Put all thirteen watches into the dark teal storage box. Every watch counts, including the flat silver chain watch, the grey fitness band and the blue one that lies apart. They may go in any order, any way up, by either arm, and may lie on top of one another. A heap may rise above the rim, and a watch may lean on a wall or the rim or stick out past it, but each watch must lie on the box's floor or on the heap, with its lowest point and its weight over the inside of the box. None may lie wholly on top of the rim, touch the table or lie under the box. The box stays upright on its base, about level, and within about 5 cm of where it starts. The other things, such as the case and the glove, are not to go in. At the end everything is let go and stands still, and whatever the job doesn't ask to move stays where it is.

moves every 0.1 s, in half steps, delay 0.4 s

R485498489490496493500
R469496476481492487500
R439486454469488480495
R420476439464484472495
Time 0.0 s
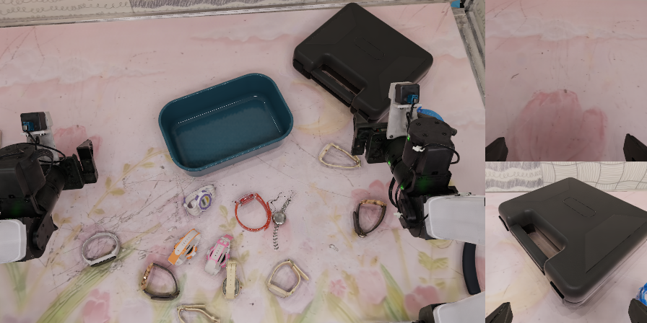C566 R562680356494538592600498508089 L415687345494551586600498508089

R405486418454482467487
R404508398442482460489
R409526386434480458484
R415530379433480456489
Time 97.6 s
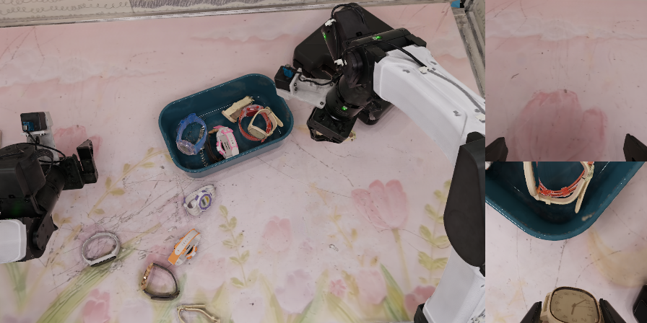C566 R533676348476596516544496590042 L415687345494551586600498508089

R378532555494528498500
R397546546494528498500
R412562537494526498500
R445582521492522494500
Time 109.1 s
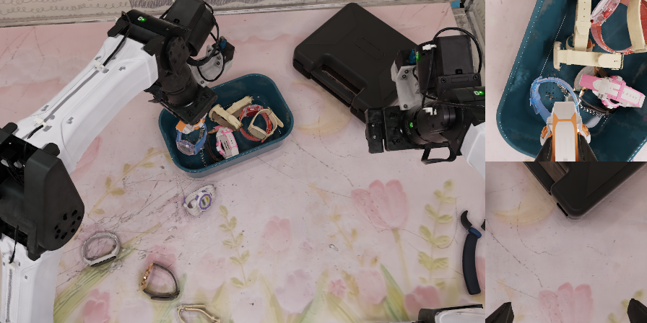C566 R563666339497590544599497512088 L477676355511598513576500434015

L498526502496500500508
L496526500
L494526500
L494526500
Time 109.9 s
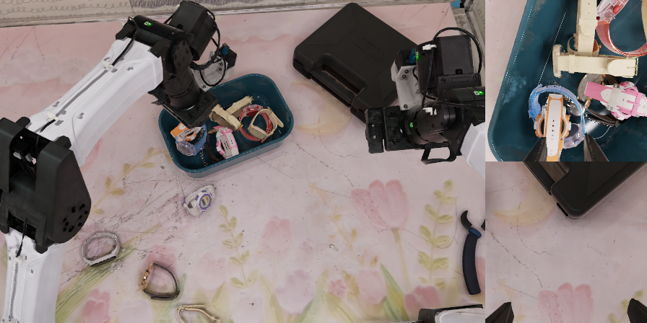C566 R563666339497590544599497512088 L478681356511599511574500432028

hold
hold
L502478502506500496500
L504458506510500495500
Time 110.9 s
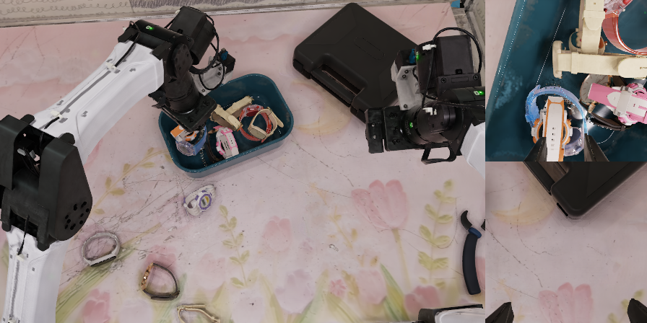C566 R563666339497590544599497512088 L477683356511599510574499433028

L400480368496536504519
L404484372502540500512
L408496372506542496518
L409506374508544494513
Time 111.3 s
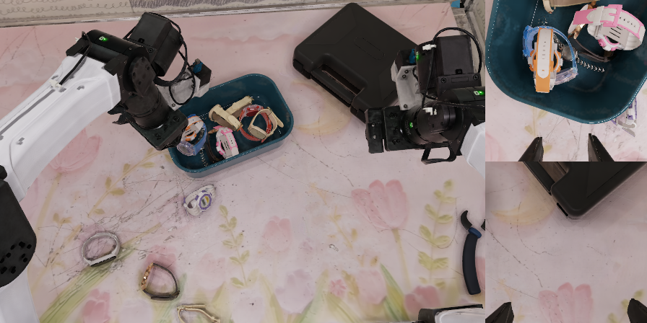C566 R563666339497590544599497512088 L465673339511599509570498429037

L419522387508544494519
L428534399508544496512
L450532429508542496509
L469524452508538496500
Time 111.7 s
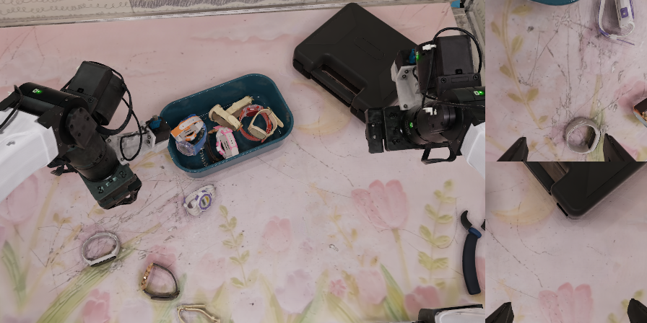C566 R563666339497590544599497512088 L447674316510599502558496419061

L489506481510528495500
L498496496510518495500
L504490500508512496500
L504490500506506496500
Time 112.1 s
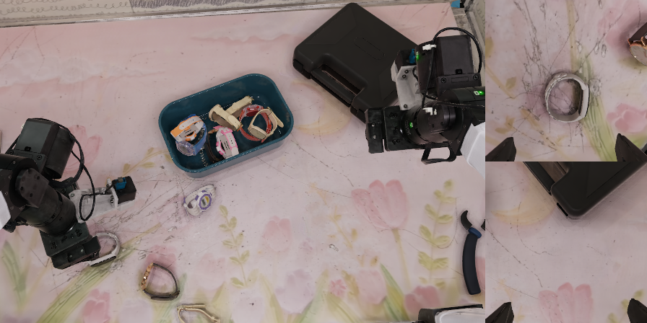C566 R563666339497590544599497512088 L435681299511599499543495410077

L504490498504504496500
L504490498
L502492496
L500494496
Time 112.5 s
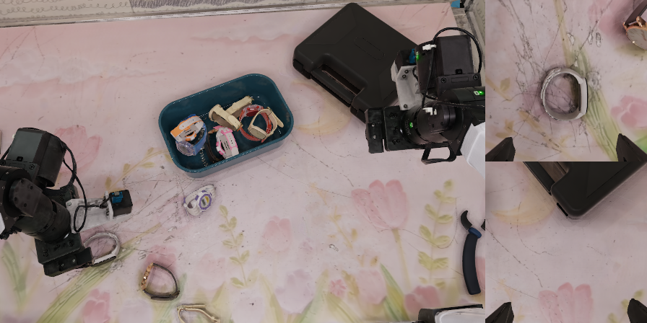C566 R563666339497590544599497512088 L433682297512599501535496406078

L500498496
L498500496
L498502496
L498502496
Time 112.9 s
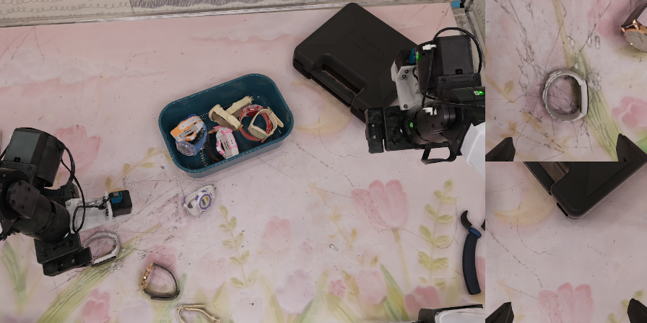C566 R563666339497590544599497512088 L434681298514599503533498406078

hold
hold
hold
hold
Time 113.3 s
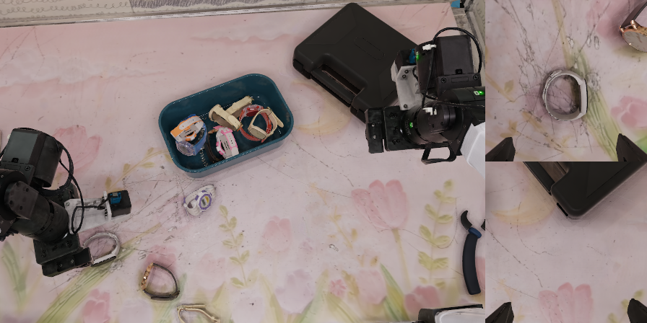C566 R563666339497590544599497512088 L434681297514599503533498406078

hold
L503516516508498500500
L506532534514496499500
L510560537514494499500
L514576539514492499500
L514578527508492498500
L513568521506494500500
L511546515504496500500
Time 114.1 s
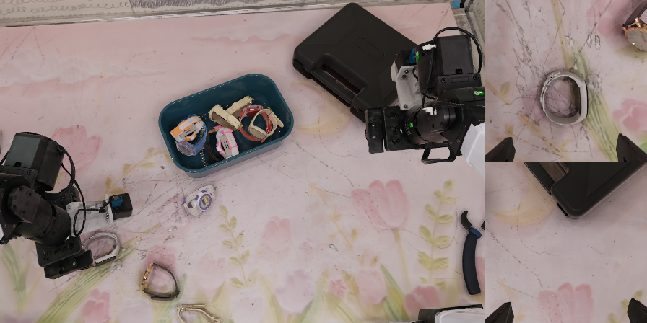C566 R563666339497590544599497512088 L434683297514599503533498406078

L510534507500498502500
L506520506502498502495
L506510506502500502495
L504506508502500502492
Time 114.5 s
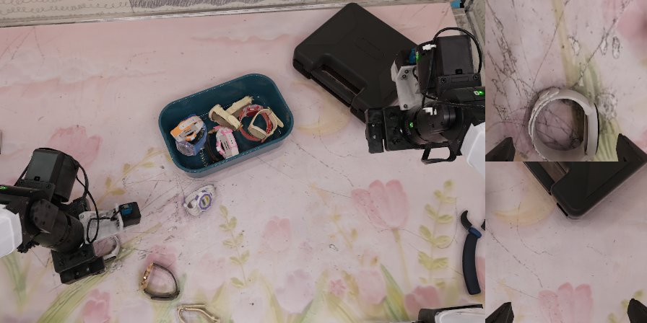C566 R563666339497590544599497512088 L435697297514599503536497407078

L504504508502500502492
L504502508502500502492
L504502508502500502492
L504502508502498502492
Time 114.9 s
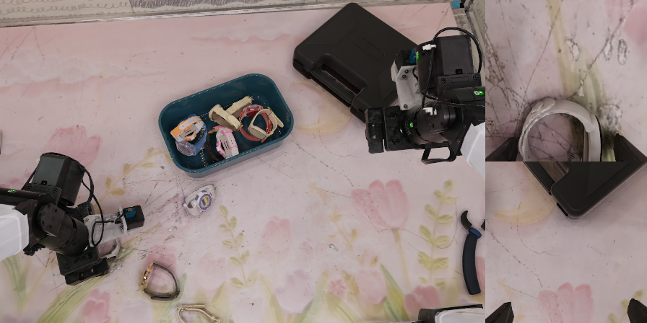C566 R563666339497590544599497512088 L435700297514599502537497407073

L502500506502498502492
L500500504502498502492
L498498502500500500492
L498498502500500500495
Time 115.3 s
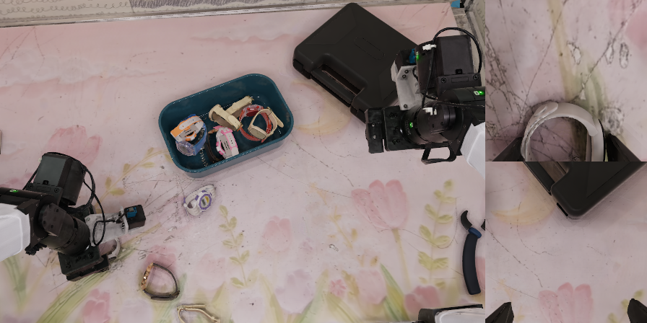C566 R563666339497590544599497512088 L435700298514599503536497407061

L498498502500500500495
L495484486494500502506
L492470469486500503500
L494438472488500503500
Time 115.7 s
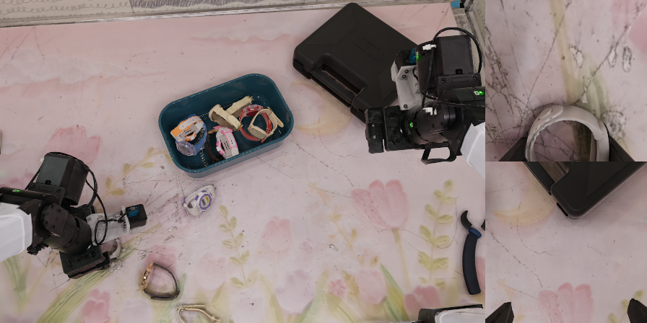C566 R563666339497590544599497512088 L436700298514599503537498407056

L497410482492500502500
L511402509500500500500
L523408523502500498500
L526436526502500498500
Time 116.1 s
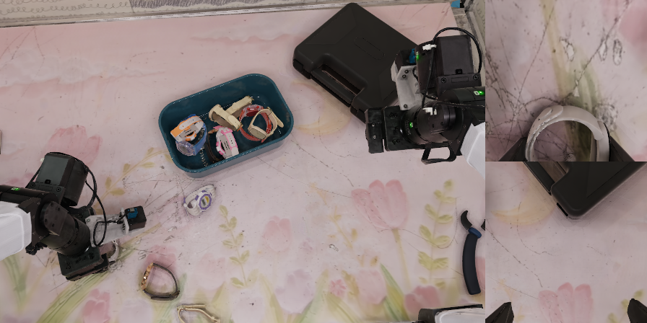C566 R563666339497590544599497512088 L435699296513599499537494407056

L524456526504498498500
L515480511
L506492502
L500494500
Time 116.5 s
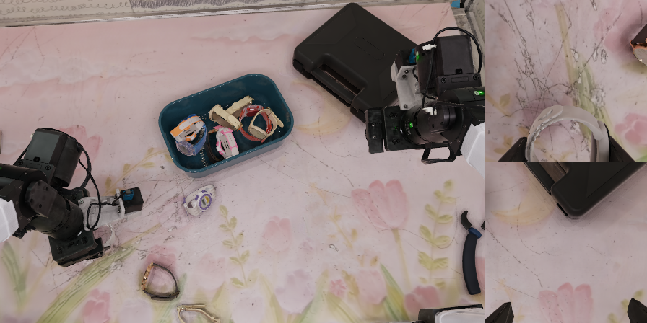C566 R563666339497590544599497512088 L438684300513599502536497407056

L500494500
L500494502
L502494502
L502496502
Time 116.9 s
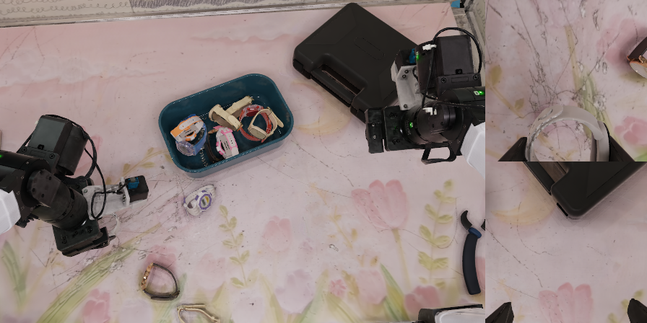C566 R563666339497590544599497512088 L440681303514599503537498407056

hold
hold
hold
L515496515504500498500
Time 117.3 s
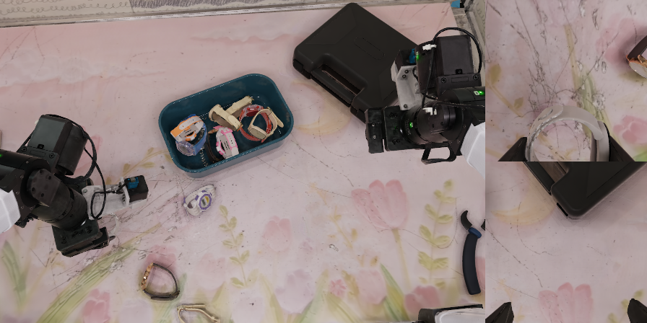C566 R563666339497590544599497512088 L440680302514599503537498407056

L528494532506500494500
L554488561513498491500
L575486587517494489500
L597484610521494485500
L607484625523490483500
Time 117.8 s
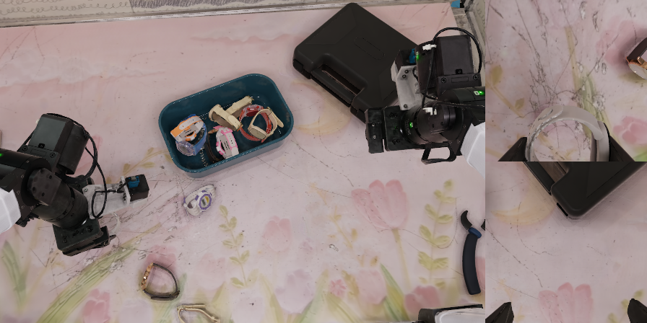C566 R563666339497590544599497512088 L441680303514599503537498407056

L610488631525488482500
L612488631527488480500
L612490631527488478500
L612492633527490478500
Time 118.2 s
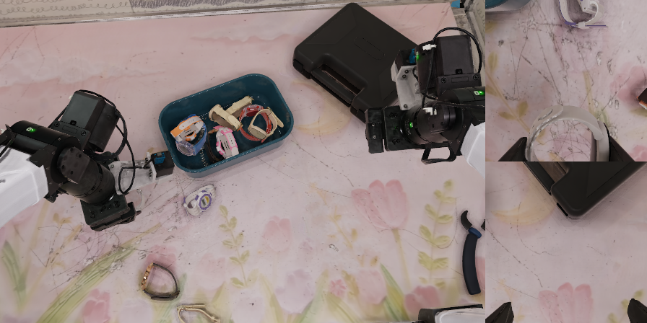C566 R563666339497590544599497512088 L452678315517598509537502407056

L614492635527490478500
L614494635527490480500
L614492633527492480500
L612492633525492482500
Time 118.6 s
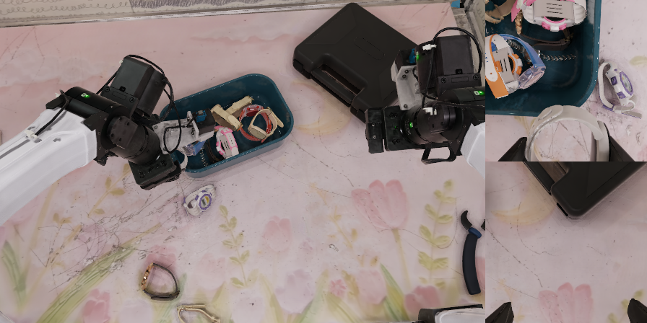C566 R563666339497590544599497512088 L470678334524595520540509409056

L601496622523492483500
L591502612521492485500
L567520582515494491500
L550534565508496494500
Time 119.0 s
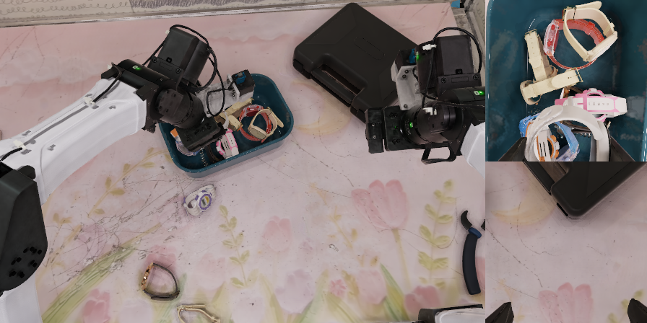C566 R563666339497590544599497512088 L488678354531590530544515411056

L530540542504496496500
L516540527
L507526514504498498514
L507510514506498496513
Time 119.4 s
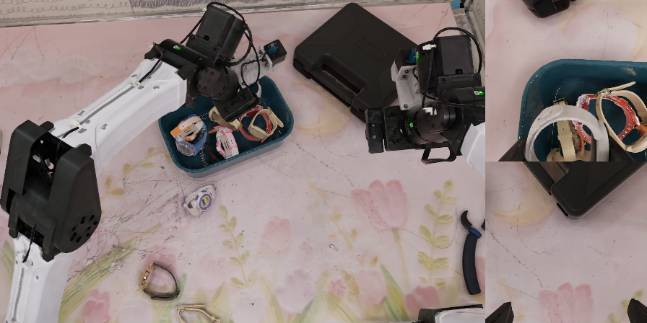C566 R563666339497590544599497512088 L501679369536585538547519414056

L507508514506500496508
L505510510
L505510510
L505510510
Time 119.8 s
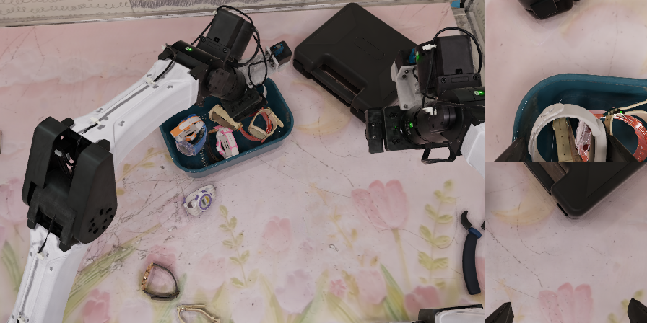C566 R563666339497590544599497512088 L504684372535585538548518414064

L504512506
L500514504
L498514500
L498510500
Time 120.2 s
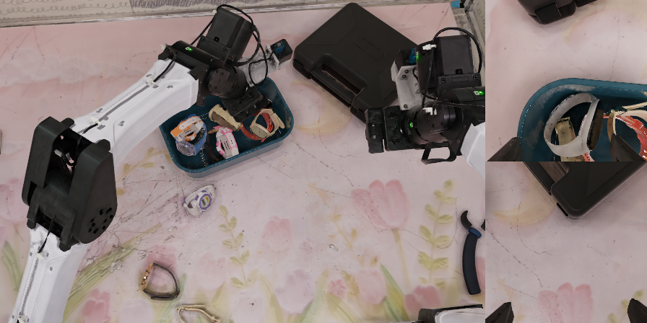C566 R563666339497590544599497512088 L504684373536584540548519415068

L498504500
hold
hold
hold
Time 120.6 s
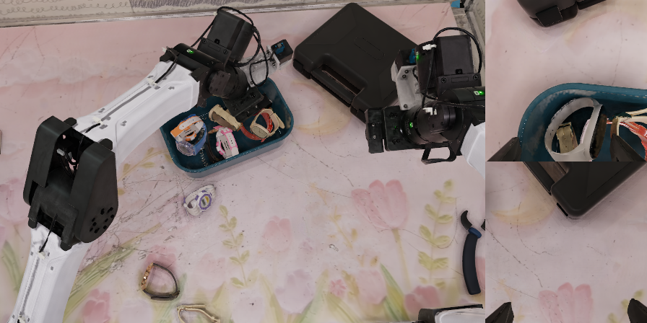C566 R563666339497590544599497512088 L505685374537584541549520415068

L500480502504500498500
L502460504506500496500
L496424496510498495500
L491386487515498491500
L468386438510502497500
L446390395506508502500
L434412362499518514500
L435434354497530520500
L433456350494540526500
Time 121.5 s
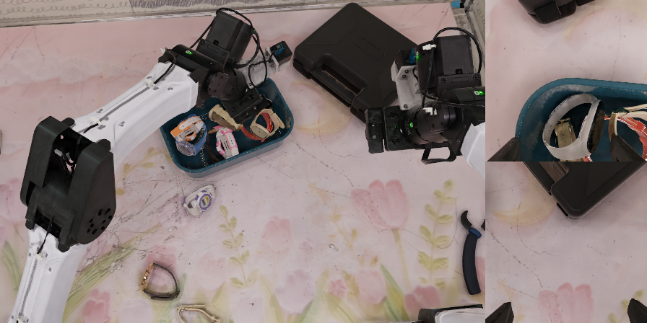C566 R563666339497590544599497512088 L503683372536584540549520415068

L426474341492546532500
L424478337490554531500
L424476337490560531500
L422482335488564529505
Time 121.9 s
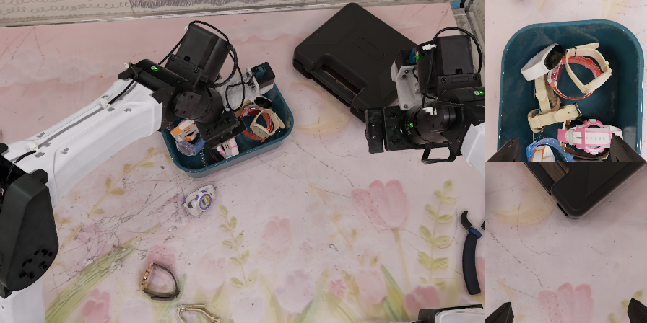C566 R563666339497590544599497512088 L494674354534587536542520412068

L420492331486566527505
L418508329482568525500
L418518329481568523500
L426528341479564519500
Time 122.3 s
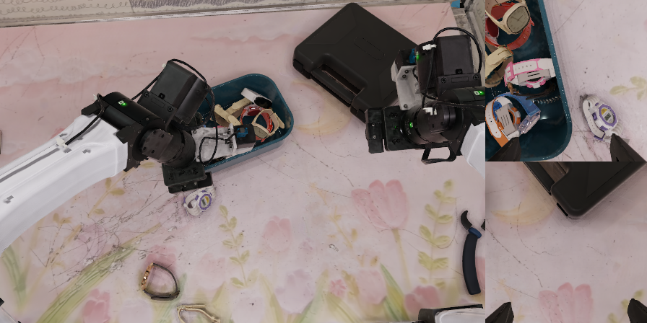C566 R563666339497590544599497512088 L482673327526594521513518403069

L433532352479560515500
L451524385479554511500
L463516412482548507500
L481502447486532501500
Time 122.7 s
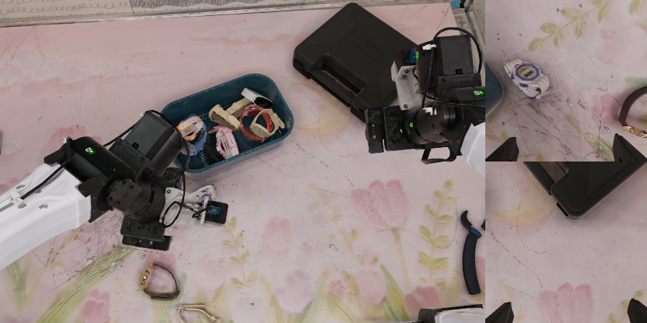C566 R563666339497590544599497512088 L469677302518598507480510403073

L488494463490520499500
L492488473494512498500
L493486476494508498500
L493486476494504498500
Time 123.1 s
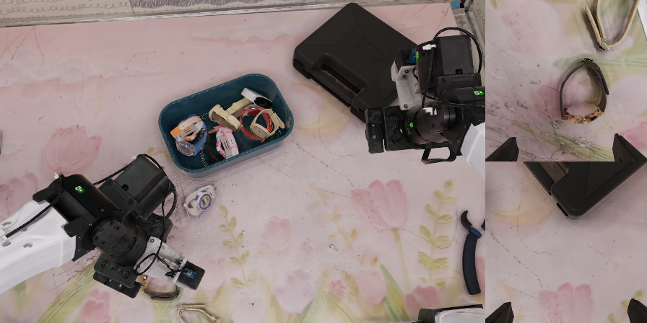C566 R563666339497590544599497512088 L462683287511599495456500410073

L493486476494504498500
L495490480494502500500
L495494484
L497500490
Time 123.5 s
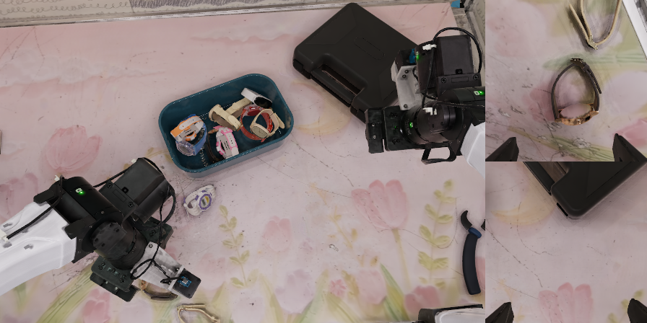C566 R563666339497590544599497512088 L461683286510599494451500413073

hold
hold
hold
hold
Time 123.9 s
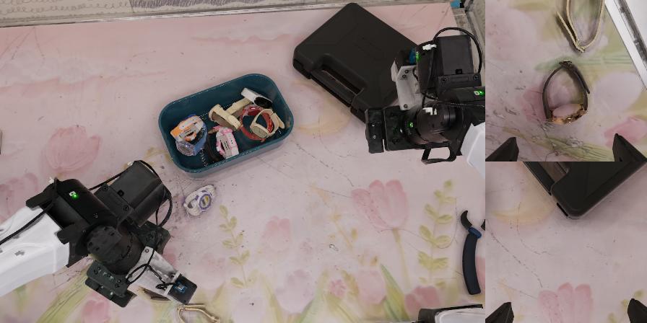C566 R563666339497590544599497512088 L460681284511599492450498413073

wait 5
L513516515506498494500
L524532526511496491500
L527558524511494491500
L527574520508492493500
L519576509502494496500
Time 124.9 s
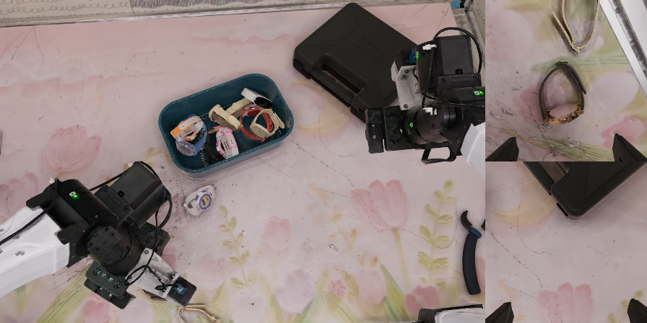C566 R563666339497590544599497512088 L460681283511599491450497413073

L516566505502494498500
L510546503500496500500
L504534498498496502500
L502520500498498502495
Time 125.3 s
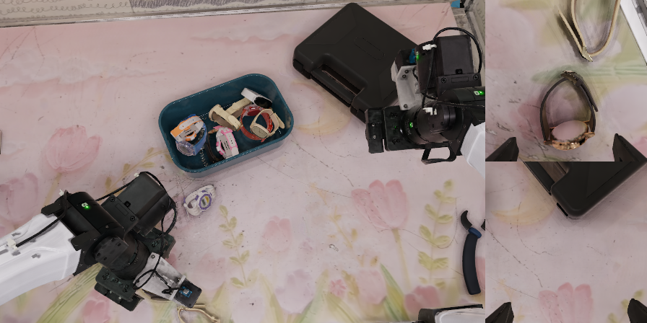C566 R563666339497590544599497512088 L462690283513599493451500413073

L502514502500498502495
L504508502500498500492
L502508502500498500492
L500508502500498502492
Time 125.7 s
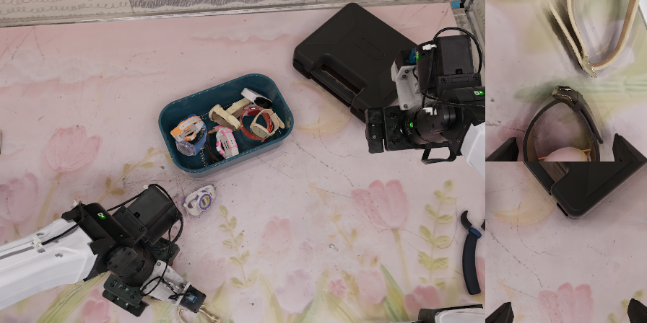C566 R563666339497590544599497512088 L462698282512599492452498412072

L500506502498498502492
L500506502498498502492
L500502502500500500492
L500502502500500500492
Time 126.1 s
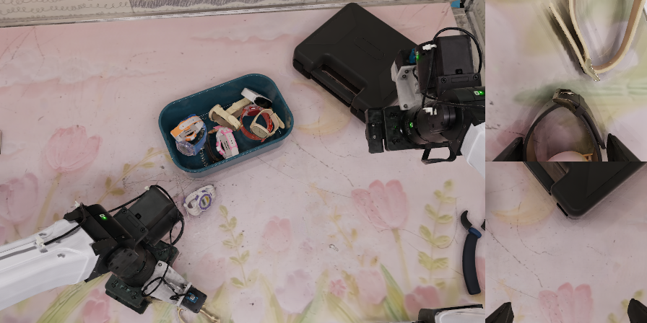C566 R563666339497590544599497512088 L462698282512599492452499412063

L500500502500500500492
L500500502500500500495
L500500502500500500506
L487478487494500508500
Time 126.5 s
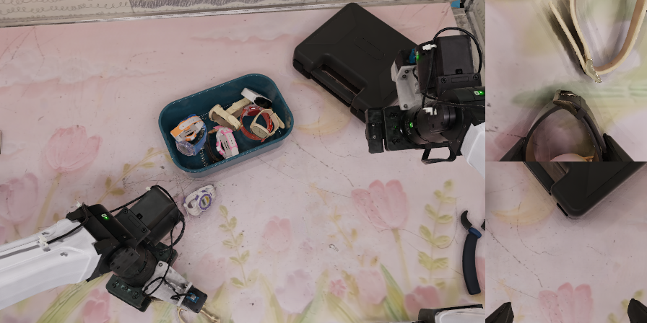C566 R563666339497590544599497512088 L462699282512599492453498412055

L474454470487500513500
L479416485487500511500
L494382508494500506500
L514388539504500494500
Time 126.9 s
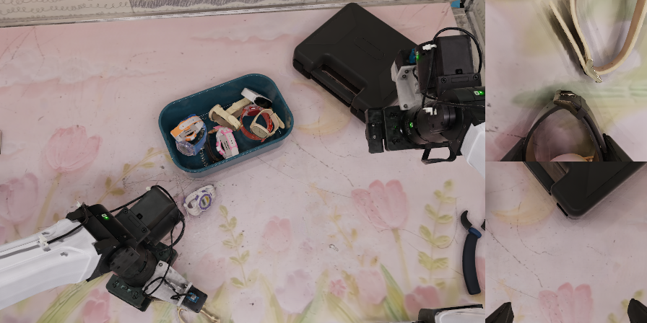C566 R563666339497590544599497512088 L462699282511599491453498412054

L521414553511500491500
L506454530506502494500
L497476510
L494488500
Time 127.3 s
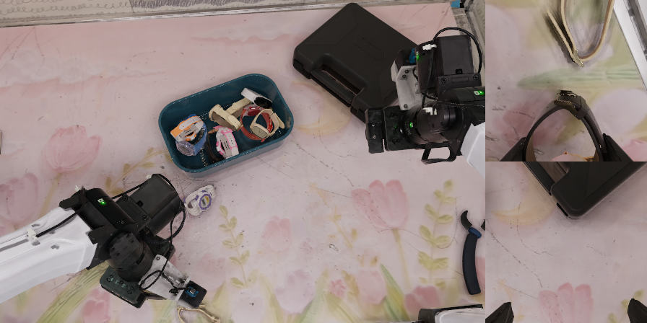C566 R563666339497590544599497512088 L461691281507599487453492412054

L494490500
L496490502
L498490504
L498490504
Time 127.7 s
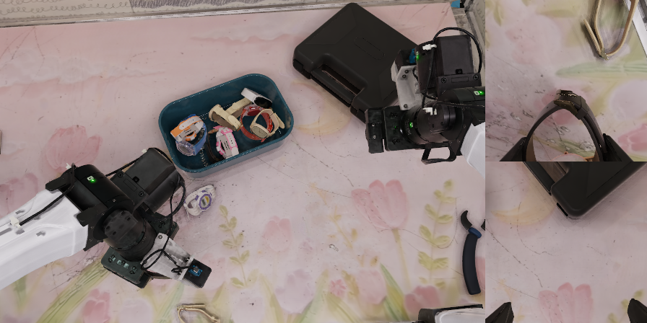C566 R563666339497590544599497512088 L465681288512599492454498411054

L500490504
L502492502
L502494502
L502496500
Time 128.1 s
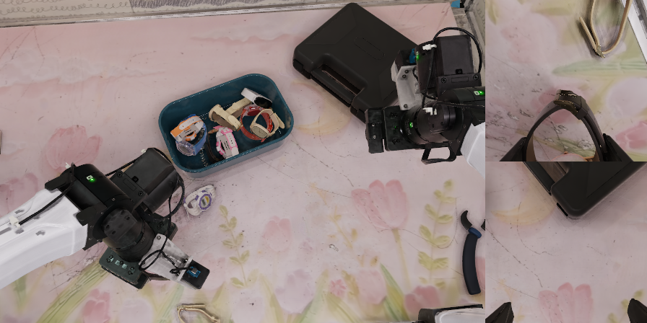C566 R563666339497590544599497512088 L464681288511599491453497412055

hold
hold
L509494519504492496500
L518492535508484494500
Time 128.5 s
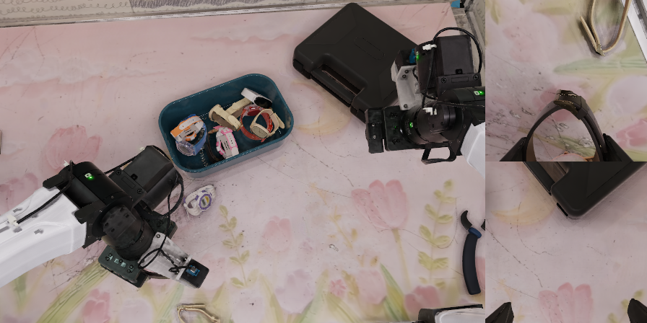C566 R563666339497590544599497512088 L464680288511599491452497412055

L534486572513476491500
L548486601517470489500
L560490632517464487500
L565492644519460485500
L567496654521456483500
L569498654521454481500
L569502656521454477500
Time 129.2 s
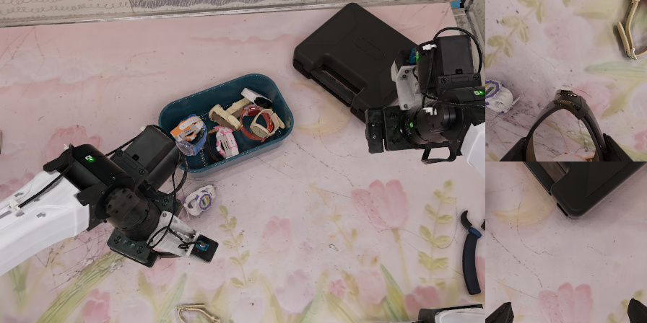C566 R563666339497590544599497512088 L469677298516599498461504408055

L568504660522452475500
L570506663522454475500
L572506665522454473500
L572506665520458473500
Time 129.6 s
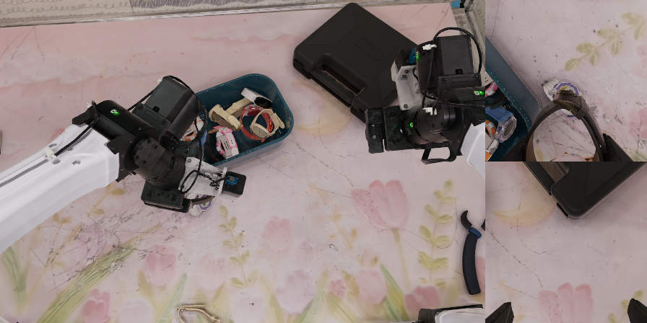C566 R563666339497590544599497512088 L480675320524597510480515403055

L568508660518460473500
L561512650516464475500
L556516634513468477500
L544532603509476485500
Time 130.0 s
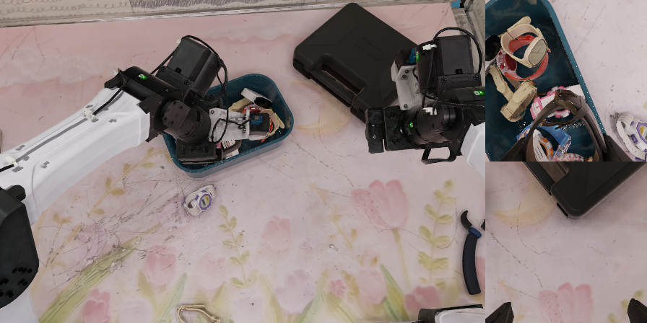C566 R563666339497590544599497512088 L489675340531592522499523403055

L535546582505484490500
L521552553502490494500
L510552537502492496500
L505540522502494498514
